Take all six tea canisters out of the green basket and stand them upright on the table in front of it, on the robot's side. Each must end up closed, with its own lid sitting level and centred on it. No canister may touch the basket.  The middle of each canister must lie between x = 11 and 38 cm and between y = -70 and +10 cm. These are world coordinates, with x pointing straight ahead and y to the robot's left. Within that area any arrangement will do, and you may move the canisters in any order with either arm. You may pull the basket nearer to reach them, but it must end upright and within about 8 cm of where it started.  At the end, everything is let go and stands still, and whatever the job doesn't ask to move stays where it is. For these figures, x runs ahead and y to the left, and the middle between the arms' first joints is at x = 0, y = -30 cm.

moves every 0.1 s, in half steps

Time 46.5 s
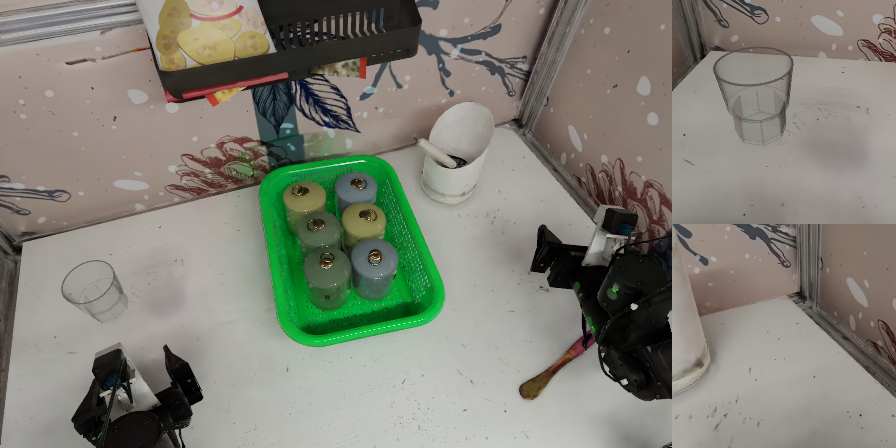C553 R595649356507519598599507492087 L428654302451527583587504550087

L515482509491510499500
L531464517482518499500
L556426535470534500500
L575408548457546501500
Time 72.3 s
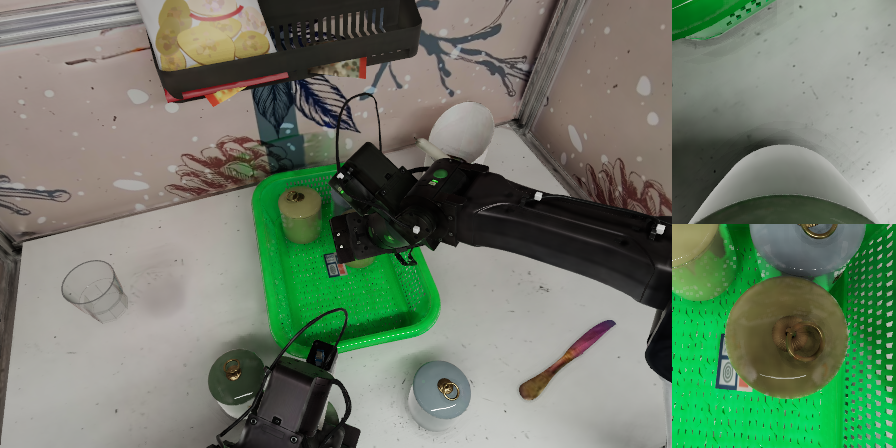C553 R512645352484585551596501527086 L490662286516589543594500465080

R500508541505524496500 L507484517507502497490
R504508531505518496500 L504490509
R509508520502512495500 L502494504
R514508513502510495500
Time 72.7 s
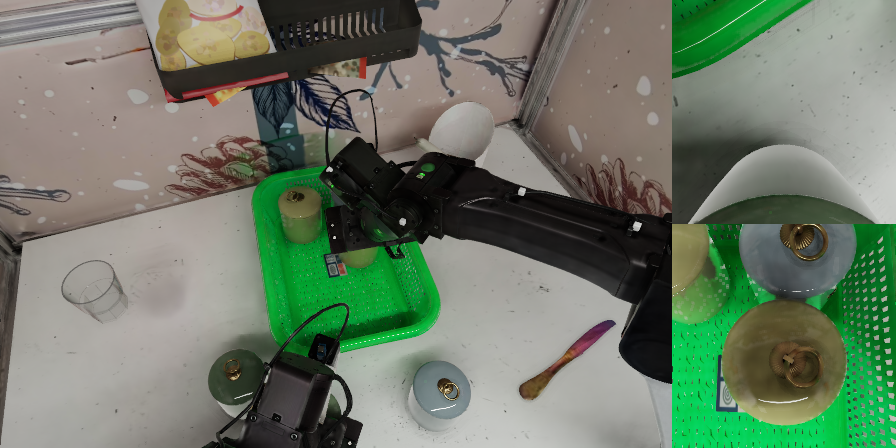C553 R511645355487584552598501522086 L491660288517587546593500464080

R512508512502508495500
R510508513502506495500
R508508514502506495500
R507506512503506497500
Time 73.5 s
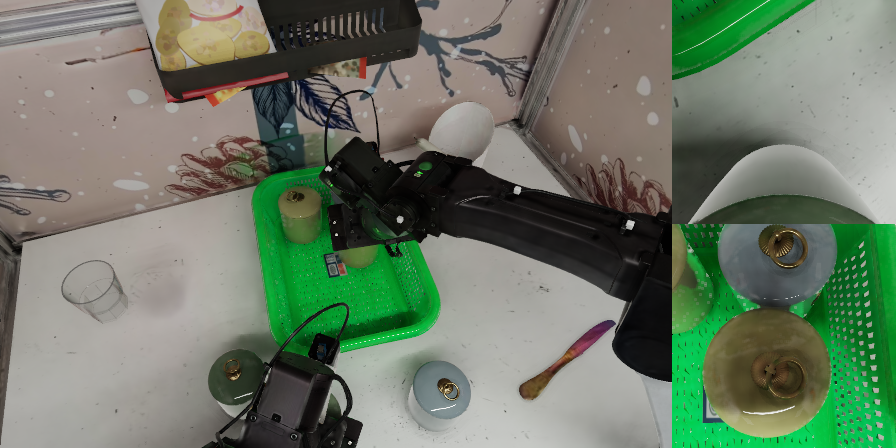C553 R513646357491584554598499518086 L491660288517587546593500464080

hold
hold
R488518507500506500500 L499504498496498502490
R478536514500514500500 L499508498
R477554517500512500500 L499516498491500504490
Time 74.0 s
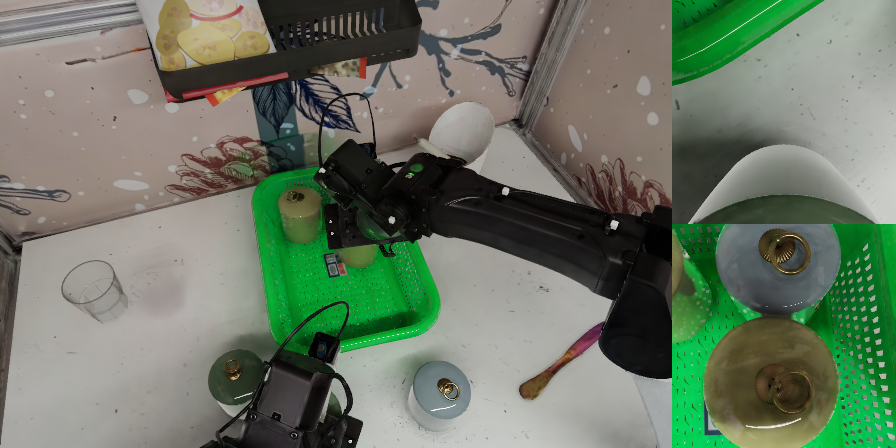C553 R511649359493584554599499514086 L491660288518587546593500464080

R488564512499508498500 L498526496485500506490
R495558509 L498536494479500507490
R493554514 L496542491477500508490
R491550519 L496544486479500507490
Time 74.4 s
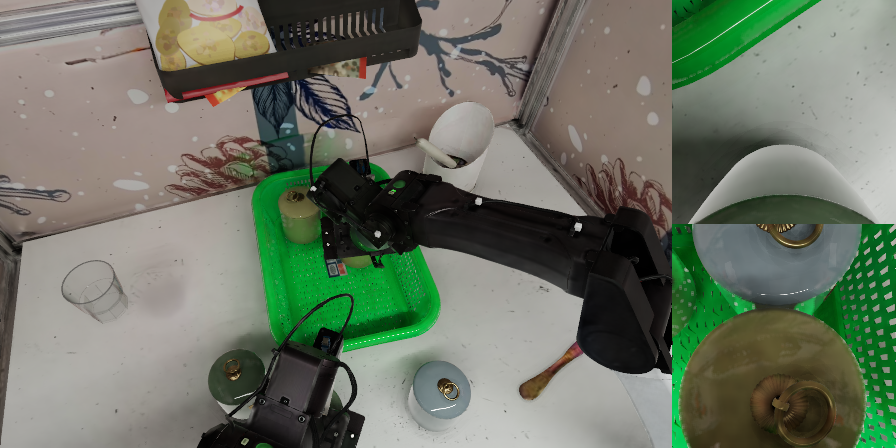C553 R510658360495584554599498512086 L491662289515590541593500464080

R489546526 L496544486482500508490
R494540531 L497538488487500506490
R493536534 L495532489489500505490
R490528533 L496524491493498503490
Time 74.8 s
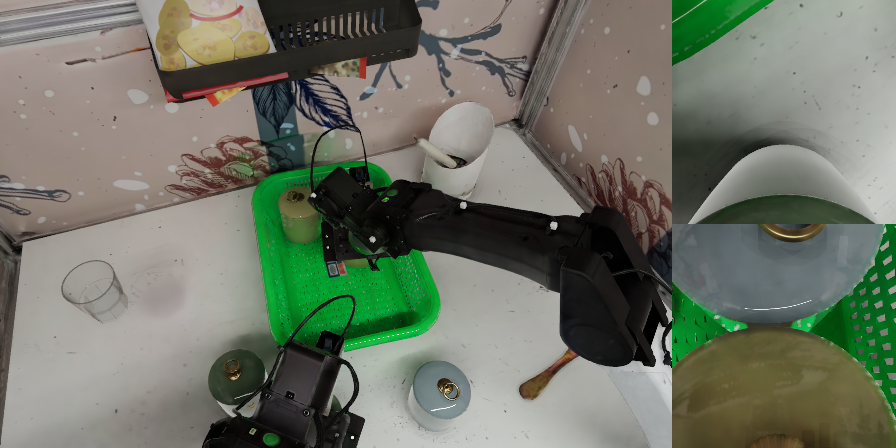C553 R510666364497584554599498510086 L491665289514592537593500464080

R486524532 L496522491493500503490
R489512524502496504500 L496522491493500503490
R489502515502496504500 L496522491492500501490
R489494509502496504500 L496520491492500501490
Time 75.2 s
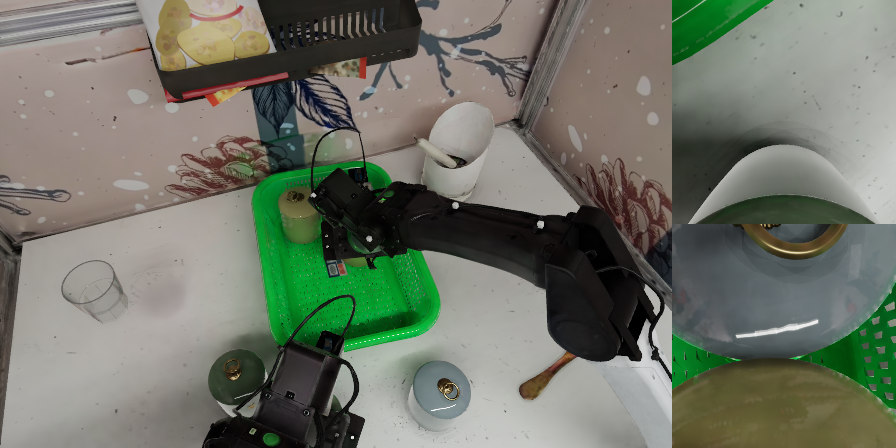C553 R510669366497584554599497510086 L491665289514592537593500464080

R488494507502496504500 L498522490493500503490
R488494507502496504500 L499518492494500502490
R490496507502496504500 L498512494
R491498504 L498508494
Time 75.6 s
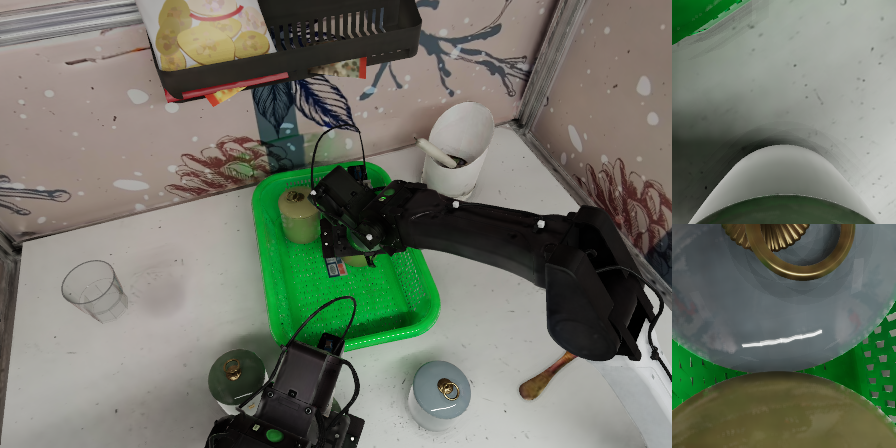C553 R510668367496584555599498510086 L491667288513593535593500464080

R494500501 L498506494
R495500498 L498506494
R497502497 L498506494
L498506494
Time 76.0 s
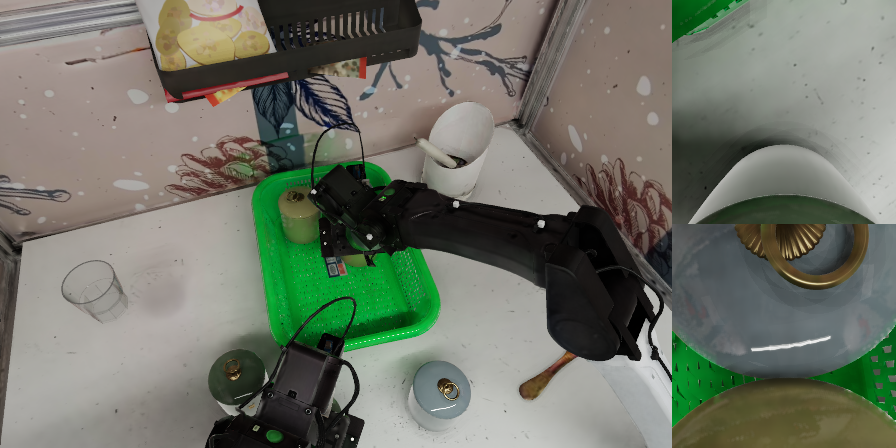C553 R509668368494583555599499512086 L491667288513593535593500464080

L498504496
L498504496
L498504494
L498504496
L498504496
L498504496
R501502497499500498477 L498504496498500501514
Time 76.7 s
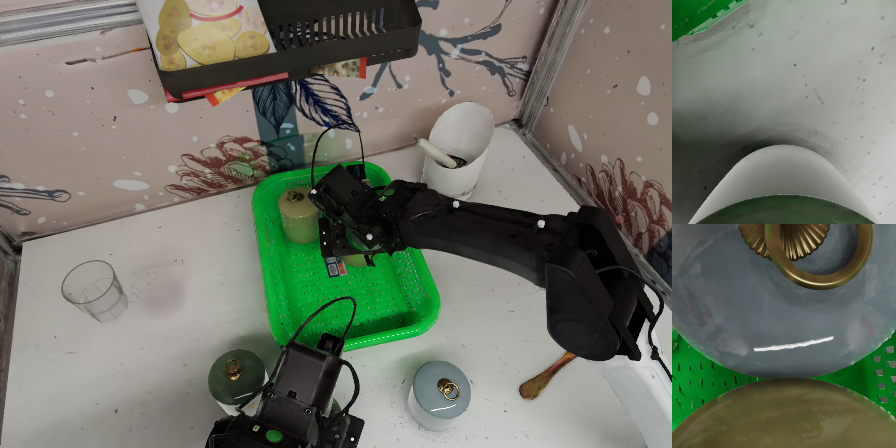C553 R509668368494584555599499512083 L491667288513593535593500464080

R501502497499500498477 L498504496498500501507
R502502499499500498485 L498504494498500501506
R502502499499500498485 L498502496
R502502499499500498485
hold
R507482486 L496488491
R511462476 L493478483
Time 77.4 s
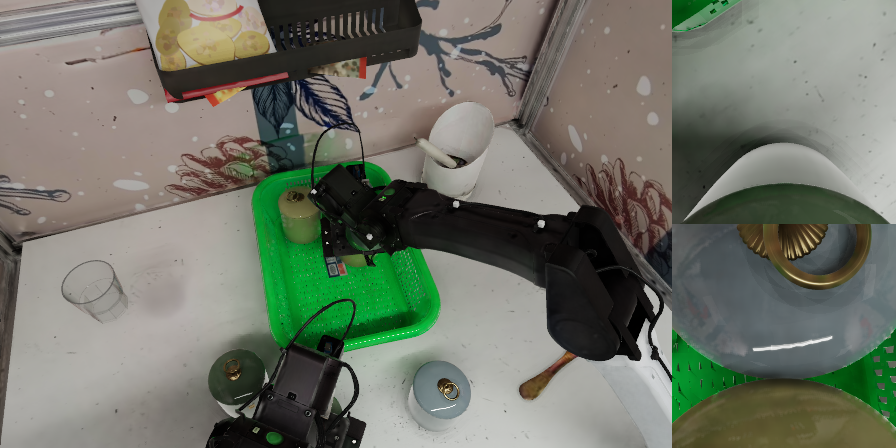C553 R509668368494584555599499512079 L491668287513593535593500464085

R522420449 L489458474
R532380423 L488442468
R537336404 L488426466
R531298404506502508490 L488416468
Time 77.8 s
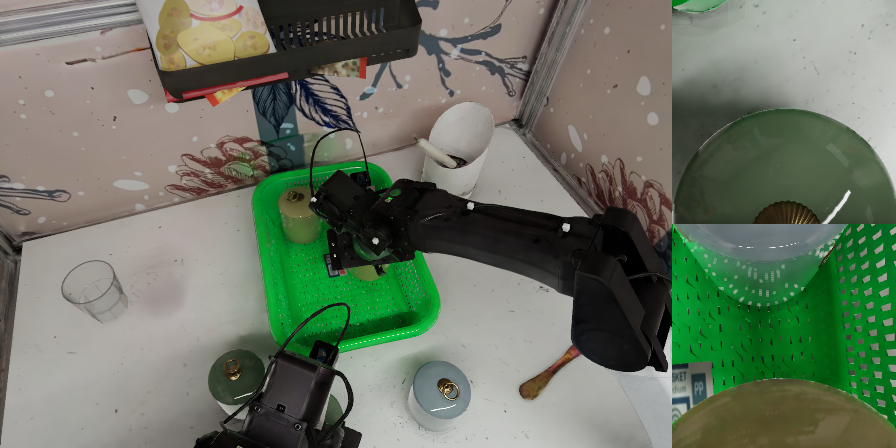C553 R513660356498587549599494514079 L489660283513593535593500464085

R533278410513504514490 L492400475
R541280413512506512490 L493390479
R560296416513506510490 L494396501498496501500
R576308418512506508490 L493408520501494502500
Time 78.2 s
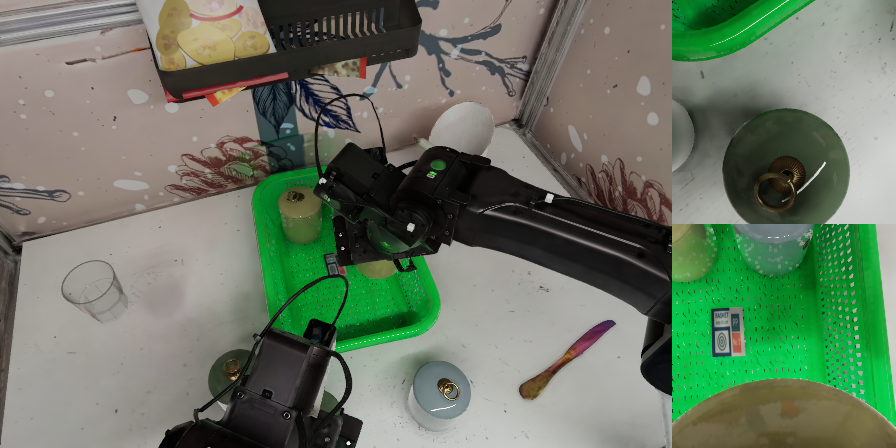C553 R515637343494587550599497516079 L489645283514591538593500464085

R625364442511488506490 L493446551505486502500
R661410470511472506490 L493480575508478503500
R682456494511456506490 L489502596512472503500
R668474517514446512490 L491498615522470501500
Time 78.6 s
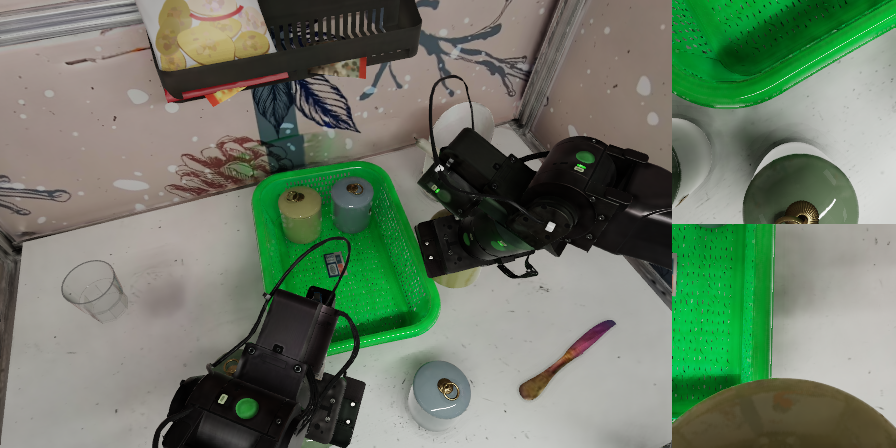C553 R545627334492589545596495527079 L489642293509591539596502472085

R623504523517438519490 L494486629532468499500
R591530520517434519490 L496478637536468498500
R538568517519446518490 L496476639538466497500
R494592518521460519490 L495476639538466497500
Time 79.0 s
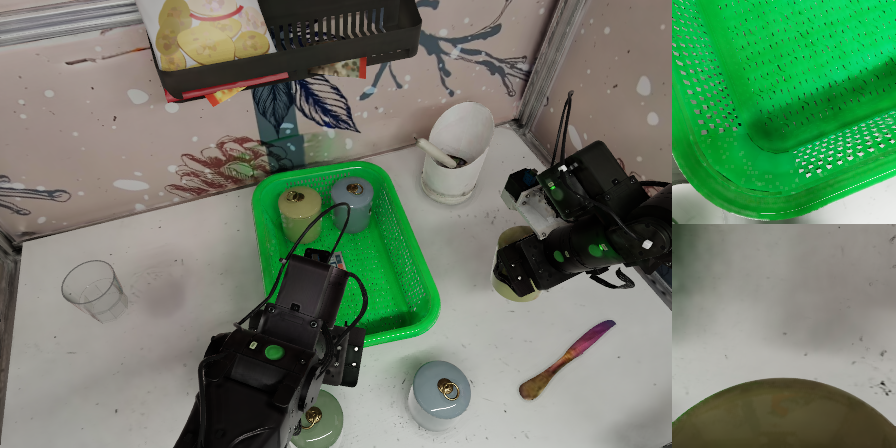C553 R567642334484591539589497545079 L489645310503587550599505485085

R464596522524470520490 L494476638538466497500
R456586530527482523490 L492474638538466497500
R455550543530490524490 L490474639539466499500
R460528548529494522490 L489474637537464499500
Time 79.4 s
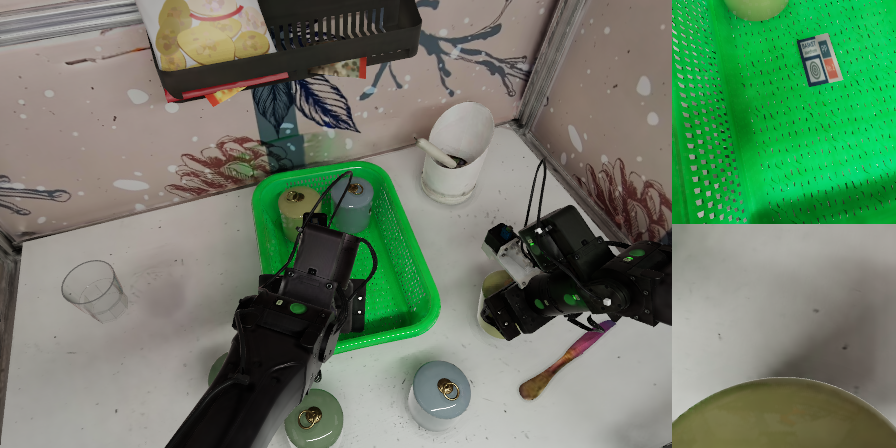C553 R566664331479591535585499553079 L490646328496580560600506500085

R462492549529496522490 L488476636537464499500
R467470545528496520490 L488476636537464499500
R473460538523498518490 L487478627534466498500
R477462532520498515490 L484478620532466499500
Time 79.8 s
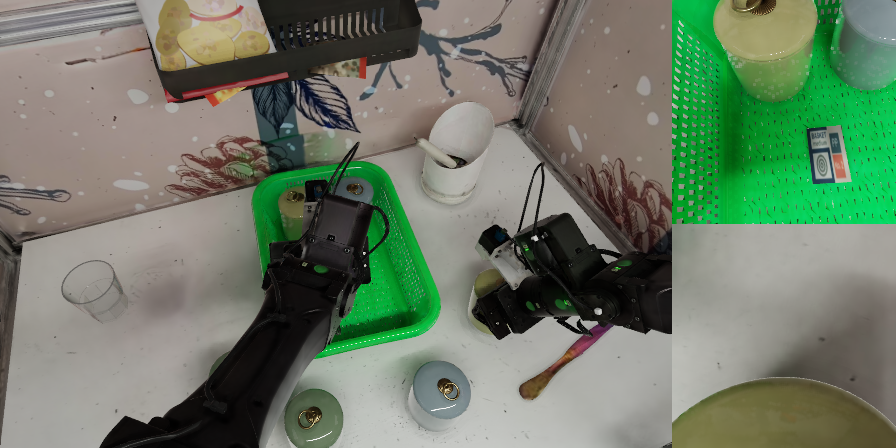C553 R564666334476588540584499554079 L491647346487571569599505515085

R481466526516498513490 L482478606530470500500
R482466523514498513490 L481480593528472499500
R485470520514500512490 L482482575524476501500
R489472515510500509490 L482482564520478500500
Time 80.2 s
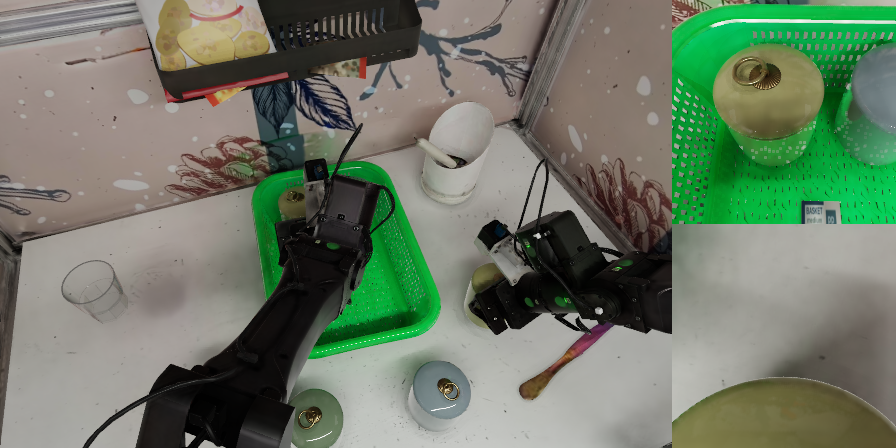C553 R563664336473586543584500554079 L491647358479565573597502525085

R491478510509500507490 L484482544515484500500
R495486504506500504490 L485482530512488502500
R499494503 L484484518509490501500
R499500498 L486486517509492501500
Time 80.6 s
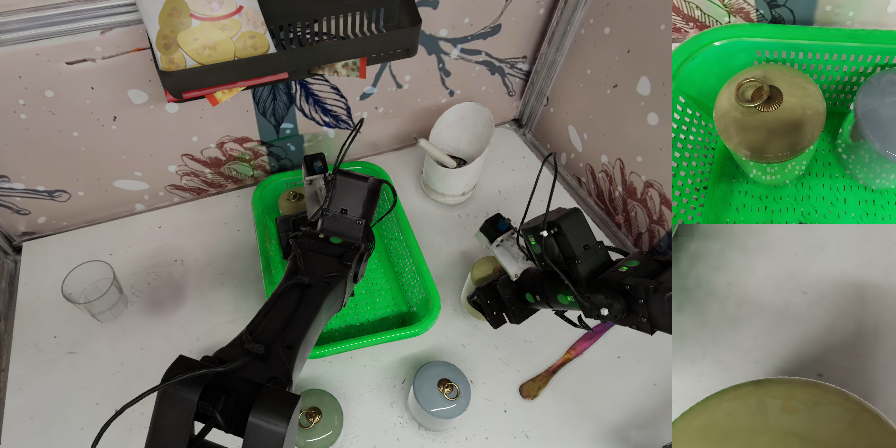C553 R562662337470583546584500554079 L490647361477563574596502528085

R501504497 L486486517507492501500
R501504497 L487488516507494501500
R501504497 L489490515507494501500
R501504497 L492496508
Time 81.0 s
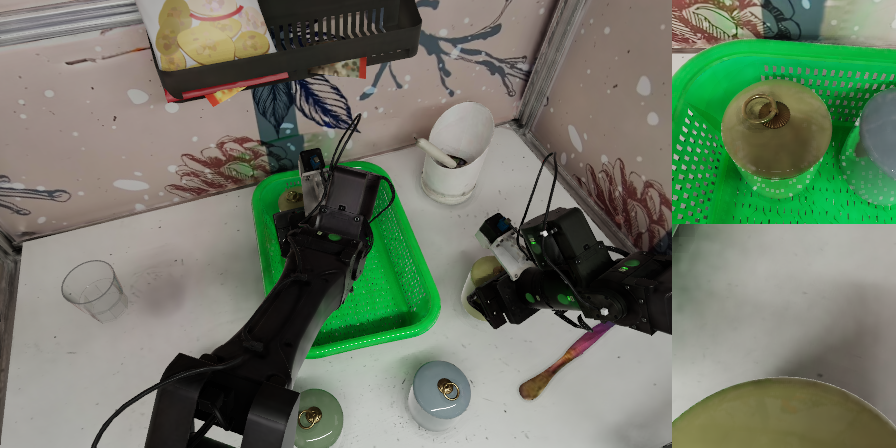C553 R562662337470583546584500554079 L489645363475561576595501531085

R501504497 L498498505
R501504497
hold
hold
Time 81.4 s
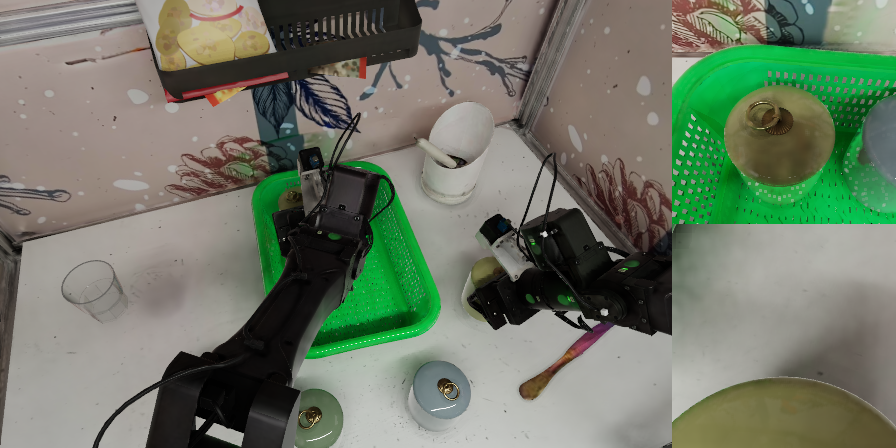C553 R562662337470584546584500554079 L488645363474560576595501532085

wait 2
R502504499 L497508508
R502508499 L493516518
R500514500 L483532538
R498518501 L475546554
R497524503 L474562561
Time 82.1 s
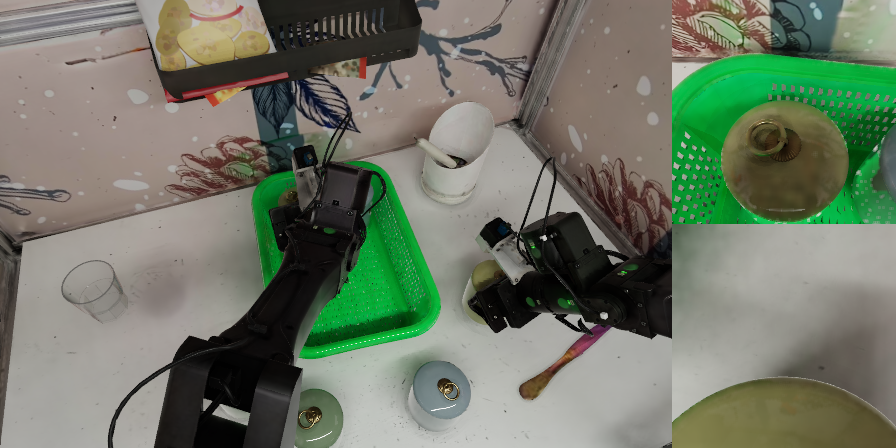C553 R562664336471584546584500554079 L485650370472559576594501534085

R498528505 L477572562497506499500
R498530505 L485572556497508499500
R496526506 L491568556497510499500
R494520507 L497550545498508501500
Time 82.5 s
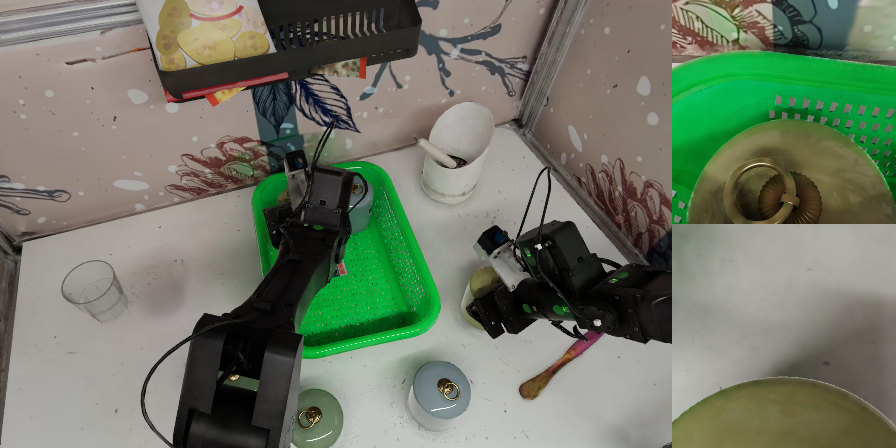C553 R563668336471584545584500554079 L481660378472560575594500535085

R494516507 L495540535498508501500
R496510506 L501522517498508501500
R496506506 L506508508497508499500
R498504505 L506500504499508498500
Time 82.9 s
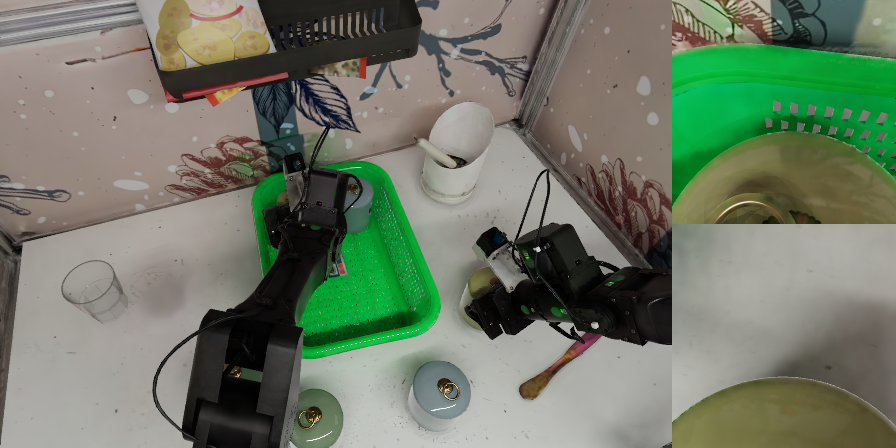C553 R562669336470584546584500554079 L480665382472560575594501534085

R497506503 L506500504499506498500
R497506503 L504504500497506499500
R499506503 L504506500498506501500
L504504500498506501500
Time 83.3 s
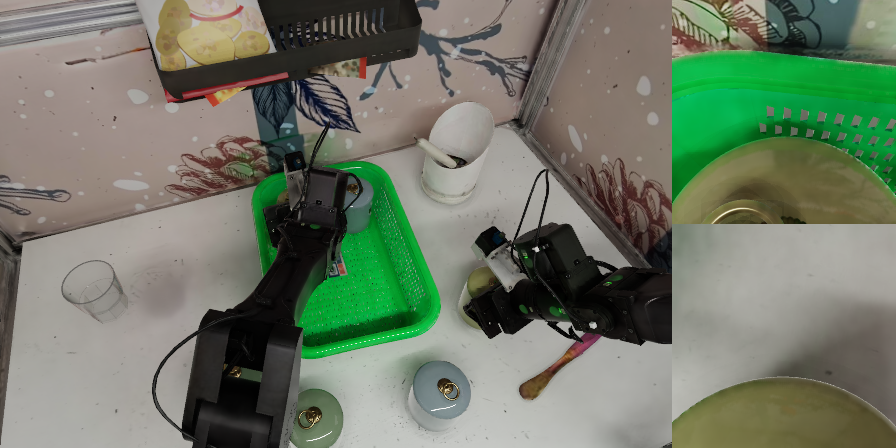C553 R562669337470583547584500554079 L481665383474560576594500533085

L504504500
R501504497 L502504499
R501504497 L502504499
R501504497
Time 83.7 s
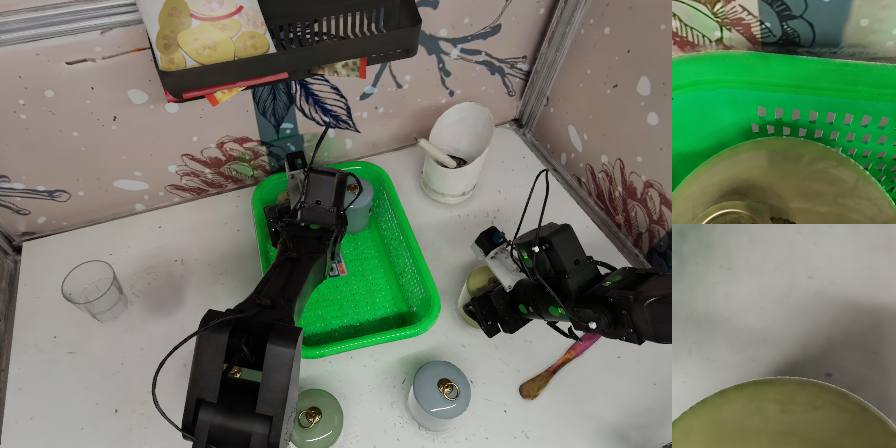C553 R562669337470583547584500554079 L481665383475560576595501531085

R501504497 L499504498
R501504497 L499504498
R501504497 L499504498
R501504497 L498504496
R503504497 L498504496
R503504497497500499514 L498504496498498501477
R503504497497500499508 L498504496498498501477
R501502497497500499507 L499502498498500501485
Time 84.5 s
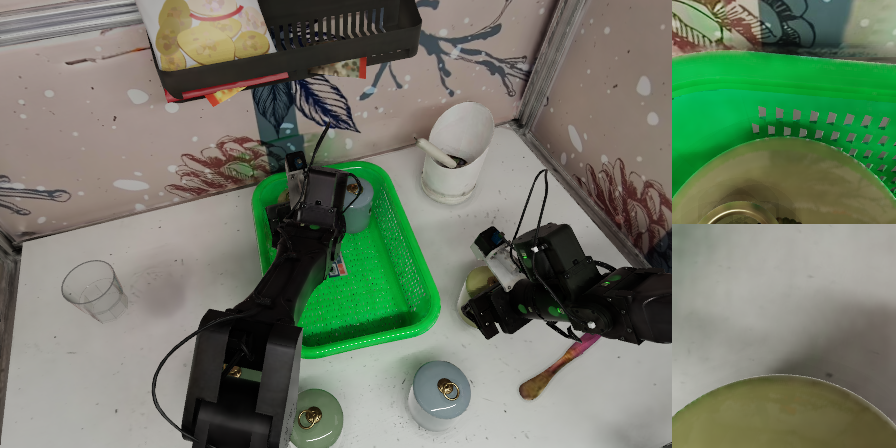C553 R562670337470583547584500554086 L481665383475560576595501531078

L499502498498500501485
L499502498498500501485
hold
R507486491 L500482485
R510472483 L500460474
R517448473 L502416449
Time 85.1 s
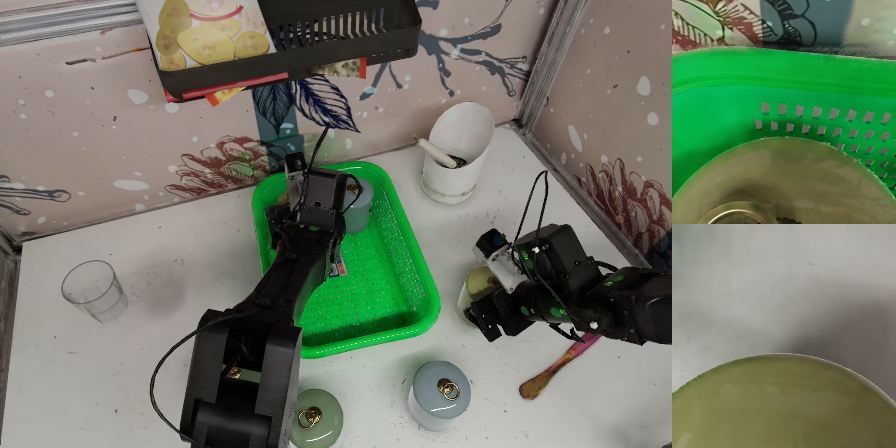C553 R563669335471584545584500554086 L481665381475560576595501531079

R520428470 L507370430
R520410470 L513322418
R518402471 L517276423512498497490
R511396476 L523242427522498495490
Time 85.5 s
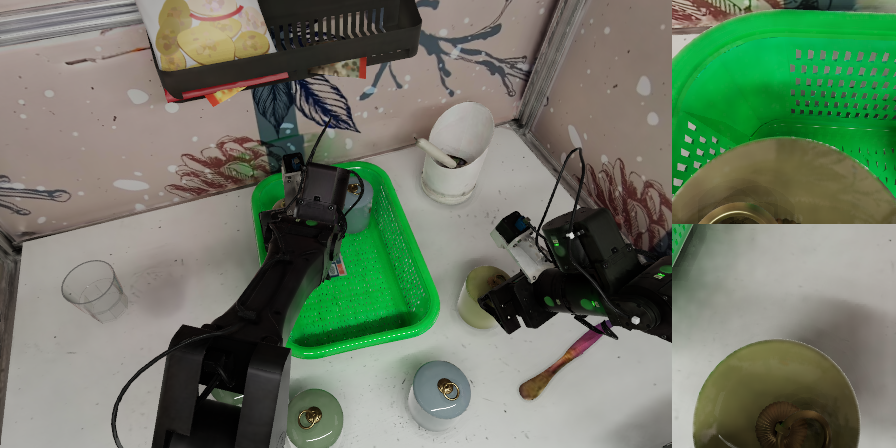C553 R564653333469582549584500554086 L481653368474568569595506530079

R505394481494500496500 L519234427526496495490
R472428501497510497500 L492266405523494497490
R442460518501518497500 L467302388519492498490
R423500538504528498500 L430366371517490499490
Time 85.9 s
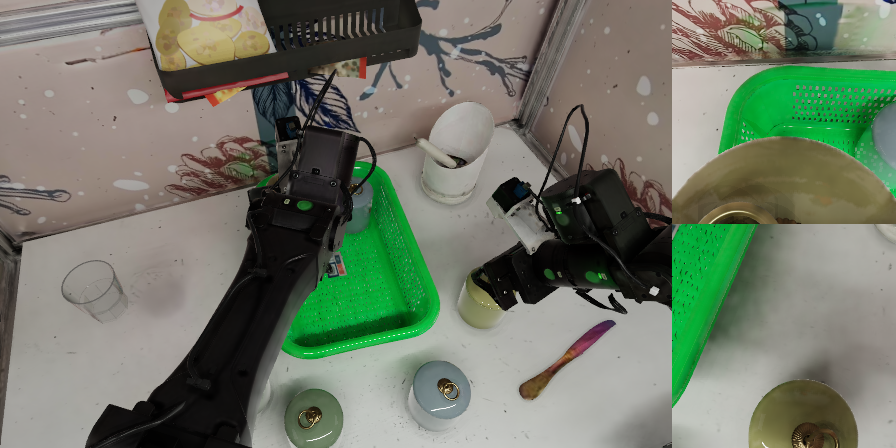C553 R556640334469581550585500553086 L481627354476565572596503529079

R419514554509536501500 L402420363515490500490
R415506571519542505500 L382456368517490499490
R409490582528544510500 L379460386521490498490
R403480589532544513500 L391450399529494496490
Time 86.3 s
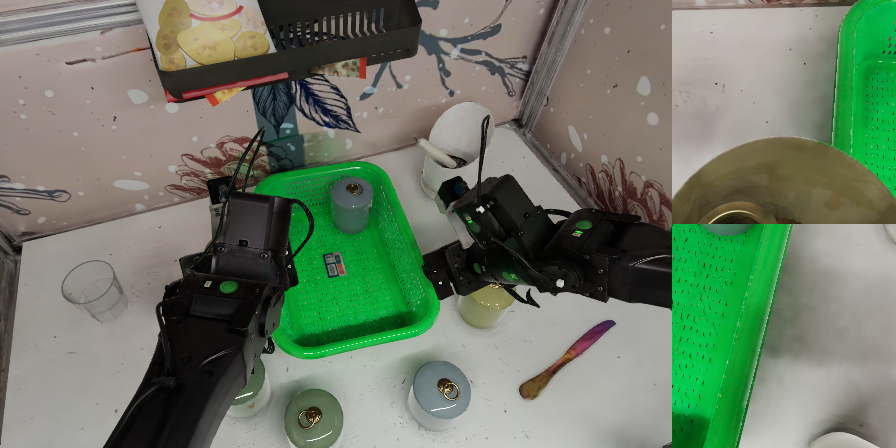C553 R541645342478580556591496541086 L461631328470570564593508536079

R405480589532546513500 L403440407533500497490
R407482588532544513500 L405440406535502496490
R409486582529544512500 L403446407534502498490
R414488578529542512500 L407460409530504500490
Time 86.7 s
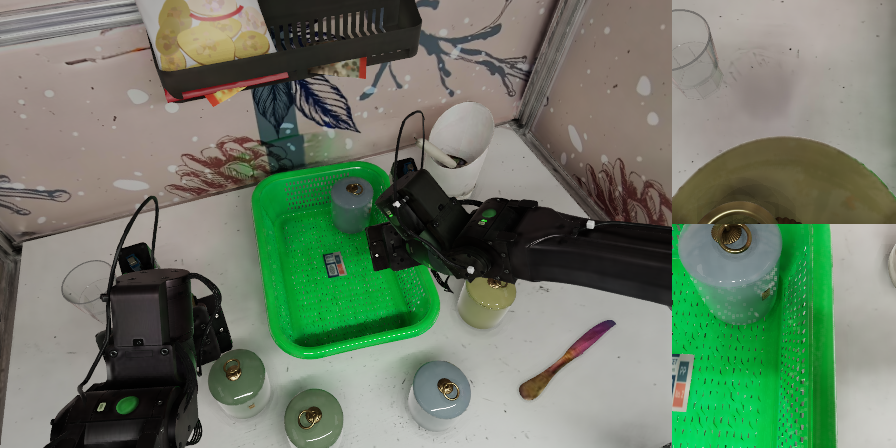C553 R523646354486572568597496525086 L442634306468569565591504541079

R417490575528542510500 L409472410529506503490
R431494562525538507500 L437516440528510503490
R444496552521534504500 L462554466527514506490
R466500538515530500500 L492576506527518506490
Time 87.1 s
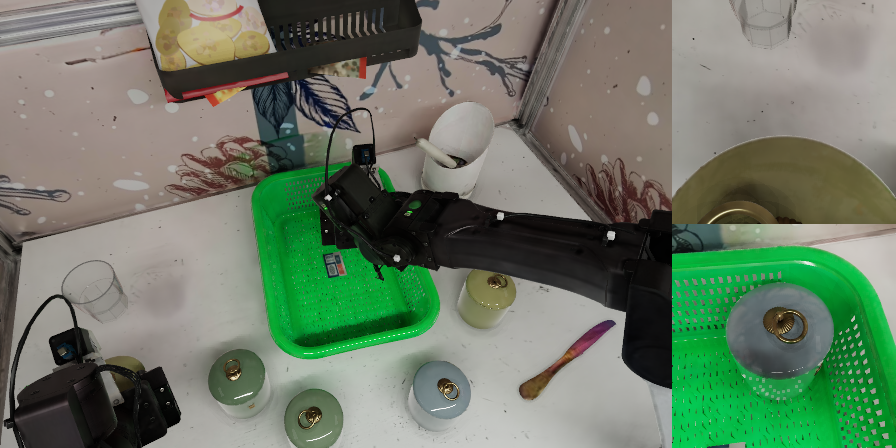C553 R508646365492564577599500510086 L430649289467571562589502545079

R478500529512526497500 L504572531530518509490
R496502517509520496500 L498530551536514513490
R507504506506514493500 L490496559541510515490
R514506498503510492500 L484452564544506516490
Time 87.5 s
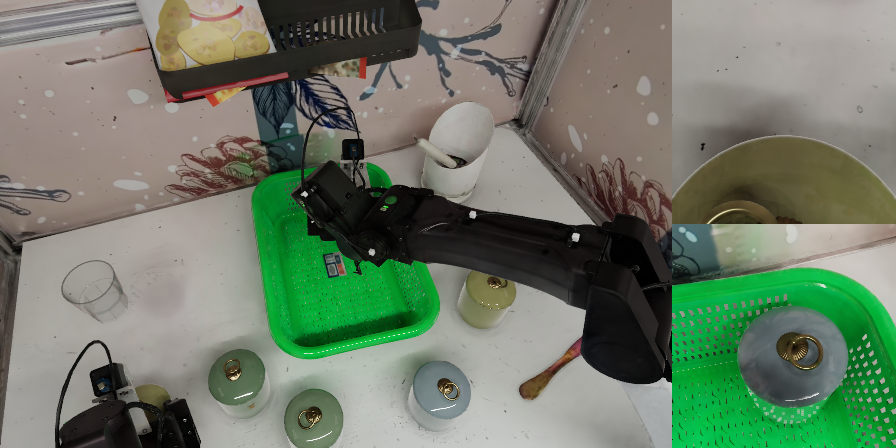C553 R505645368497561579600501503086 L432666289470571564591501541079

R511504500504508494500 L488448549533506512490
R508506499504506494500 L492446536528504510490
R506506499504506494500 L493446534525504509490
R504506500503504497500 L494448531523504508490
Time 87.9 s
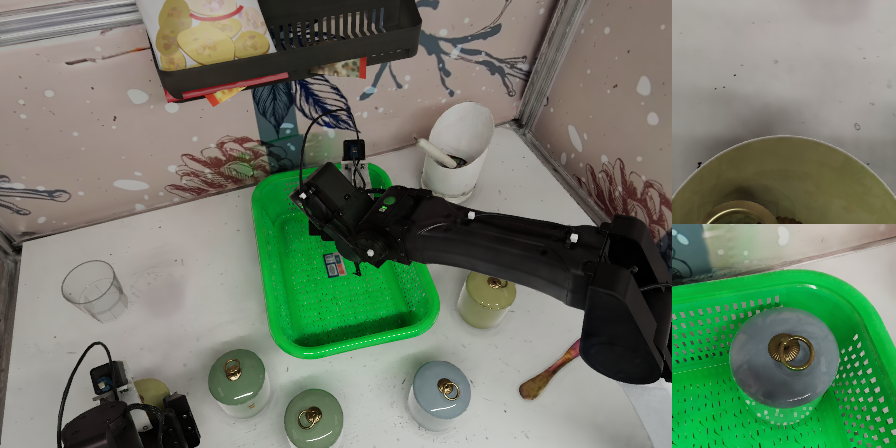C553 R506645368500560580600499501086 L431665291470568567592501540079

R504504500 L494450531523504508490
L493452529521504508490
L493456525518502507490
L494464518515500504490
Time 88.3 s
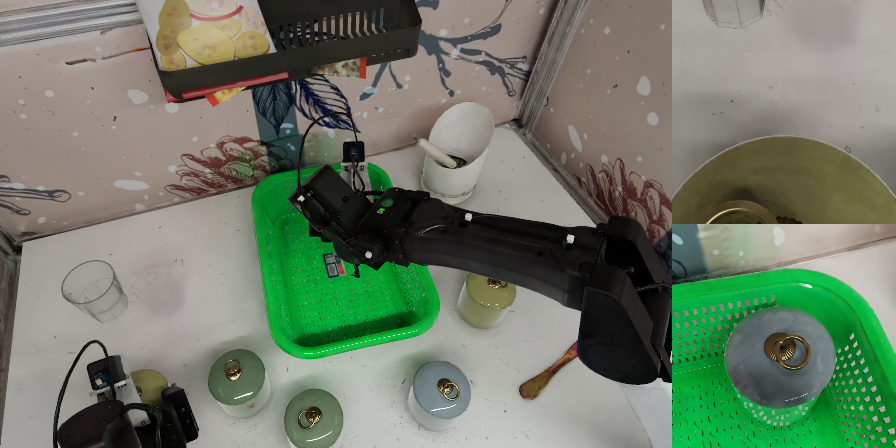C553 R506646368501560580600498500086 L431661293469563572592501539079

L497476512510500502490
L497488508
L497496503
hold
